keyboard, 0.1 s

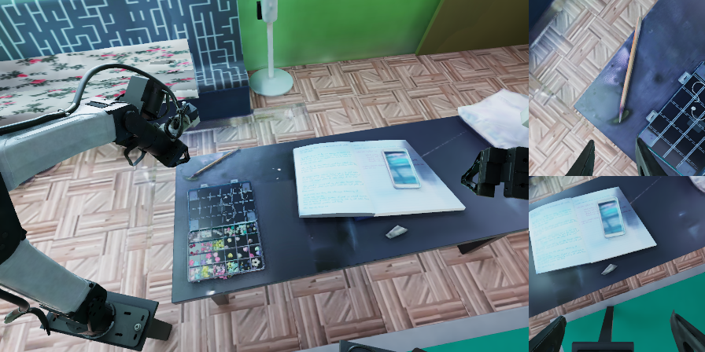R 359 359 220, 9 89 46, 98 0 -19, 92. L -215 567 436, 24 91 35, 77 4 -64, 34. Camera 674, 0 84 55, 100 0 0

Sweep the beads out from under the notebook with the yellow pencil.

L> d2 f5 w2 e1 x1
